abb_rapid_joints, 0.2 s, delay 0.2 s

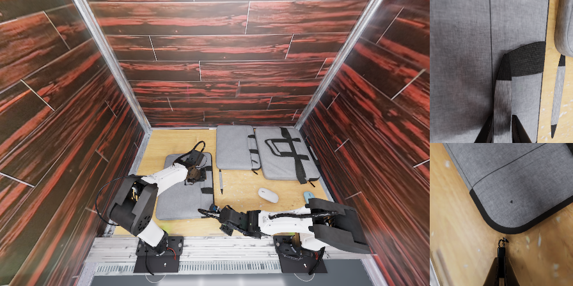R joints 77 94 37 2 7 11, 101 38 19, 25 52 -82, 89 -45 -1, 8. L joints -26 96 55 -29 6 -31, 309 138 46, 26 -24 -94, 3 -97 25, 18. Camera -46 59 801, 63 0 -78, -1 -100 -1
T_ROB_R: MoveAbsJ [77.0,94.1,36.9,2.2,7.4,11.4], vmax, fine, tool0;
T_ROB_R: g_MoveTo 7.9;
T_ROB_L: MoveAbsJ [-26.1,96.0,55.3,-29.0,5.9,-30.9], vmax, fine, tool0;
T_ROB_L: g_MoveTo 18.4;

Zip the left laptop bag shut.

T_ROB_R: MoveAbsJ [82.4,100.3,45.3,-2.6,12.0,17.7], vmax, fine, tool0;
T_ROB_R: g_MoveTo 0.0;
T_ROB_L: MoveAbsJ [-24.9,97.1,54.9,-28.0,3.7,-28.7], vmax, fine, tool0;
T_ROB_L: g_MoveTo 0.0;
